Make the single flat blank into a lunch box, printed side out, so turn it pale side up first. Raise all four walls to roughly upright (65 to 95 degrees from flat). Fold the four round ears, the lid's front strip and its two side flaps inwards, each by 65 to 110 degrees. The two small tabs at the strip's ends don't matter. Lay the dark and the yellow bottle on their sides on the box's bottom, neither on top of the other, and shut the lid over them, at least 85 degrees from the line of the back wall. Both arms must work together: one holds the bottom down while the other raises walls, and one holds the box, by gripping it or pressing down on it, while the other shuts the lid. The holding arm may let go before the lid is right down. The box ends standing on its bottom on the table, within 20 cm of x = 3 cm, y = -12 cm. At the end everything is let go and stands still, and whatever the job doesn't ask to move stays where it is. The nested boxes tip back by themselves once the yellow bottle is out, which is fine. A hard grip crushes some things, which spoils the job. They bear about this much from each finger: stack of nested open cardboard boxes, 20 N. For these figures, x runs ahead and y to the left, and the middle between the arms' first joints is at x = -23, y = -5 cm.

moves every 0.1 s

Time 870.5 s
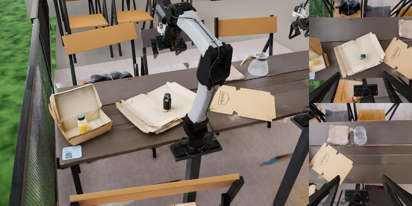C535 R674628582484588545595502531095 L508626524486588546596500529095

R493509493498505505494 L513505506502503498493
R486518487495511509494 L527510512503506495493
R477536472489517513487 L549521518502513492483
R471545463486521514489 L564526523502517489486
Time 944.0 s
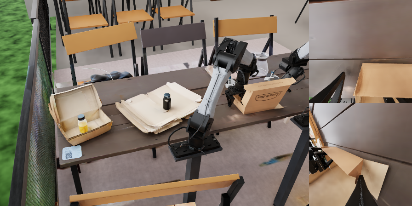C535 R646700553436574480572567519000 L601704542495600498596505527073

R511501497501498489500 L470528476488501514500
R528500499502495480500 L470528476488501514500
R540496502503496473500 L470528476488500514500
R545492504504497470500 L470528475488500514500
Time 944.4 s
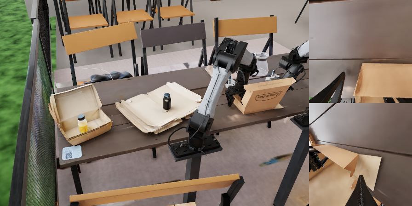C535 R651699553448583479581555521000 L601704542495600498596505527073

R535483507506501469523 L470528476488500514500
R523476509506504468523 L470528476488501514500
R503476511510505471540 L470528476488501514500
R489480512513506473540 L471528475488501513500
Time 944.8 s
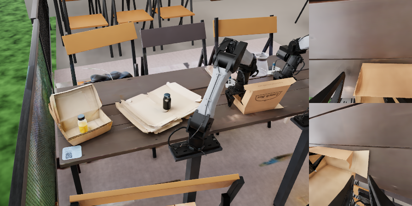C535 R653692555471595486591532526042 L601704542495600498596505527073

R485495504512503479540 L471528475488500514500
R484504500510501484523 L471528475488500514500
R493505504508502489509 L470528476488501514500
R498504509507503493500 L470528476488501514500
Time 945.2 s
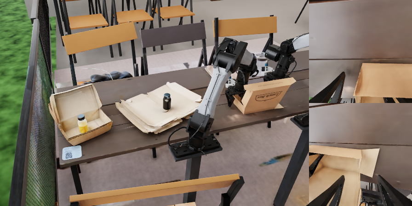C535 R647691552484598490594518530074 L601704542495600498596505527073

R503503512506504496500 L470528476488501514500
R502503512506503497500 L470528476488500514500
R502503511505502497500 L470528476488500514500
R502503510505501497500 L471528476488500513500
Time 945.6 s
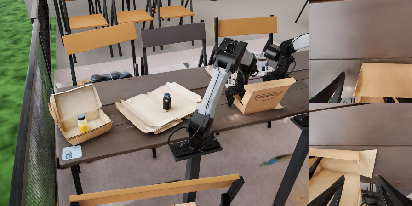C535 R647691553486599493595516528074 L601704542495600498596505527073

R501502508504501498500 L471528475488501513500
R501502506 L471528475488501514500
R500501503 L471528475488501514500
L471528475488500514500
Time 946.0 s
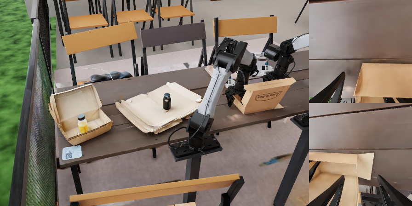C535 R648692555487599496595513528074 L601704542495600498596505527073

L470528476488500514500
L470528476488500514500
L470528476488501514500
R501516503501499501500 L468531474487501515500
R501531507502498502500 L466534471486501516500
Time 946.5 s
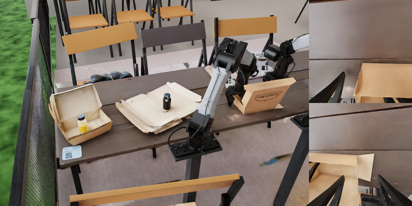C535 R648694555487599496595513528074 L601704542495600498596505527073

R502536504501498501500 L465536470485500517500
R501531503501499501500 L463539468485500517500
R497518505502499502500 L463539468485501517500
R497512505502499502500 L463538468485501517500
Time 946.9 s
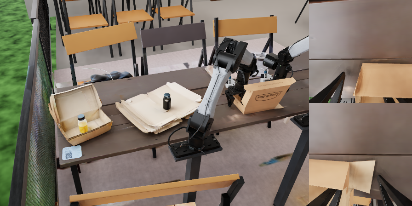C535 R649704555489599495595512528074 L601704542495600498596505527073

R497509502 L465536470486501516500
R498509499500500501500 L466534471486500516500
R494508496 L466534471486501516500
R489507495500501500500 L466535471486501516500
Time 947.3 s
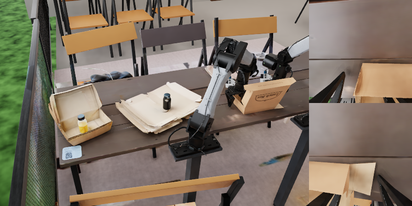C535 R649704555489599496596512527074 L601704542495600498596505527073

R485506496 L466535471486501516500
R480504497500501502500 L466534471486500516500
R477503495498500504500 L466534471486500516500
R474502494497499506500 L466534471486501516500
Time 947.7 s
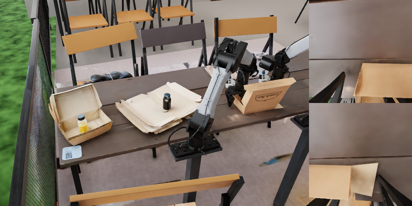C535 R647705555495600498596505527075 L601704542495600498596505527073

R480497493497499507500 L466534471486501516500
R485492493496499507500 L466535471486501516500
R491487495496498507500 L466535471486500516500
R494482496497498507500 L466534471486500516500
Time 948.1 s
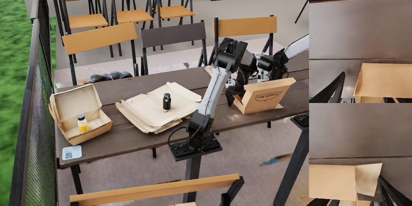C535 R646705554495600498596505527075 L601704542495600498596505527073

R493477497497498507500 L466534471486500516500
R492473496497498507500 L466535471486501516500
R487472495497497509500 L466535471486501516500
R483472494496495510500 L466534471486501516500
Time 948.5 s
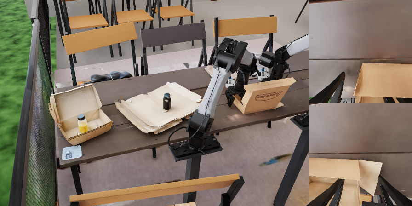C535 R645699554491600496595509528075 L601704542495600498596505527073

R495478496496494515500 L466535472486500516500
R507483499495493519500 L466535472486500516500
R514491504497495522500 L466535471486500516500
R512498505498495522500 L466535471486501516500
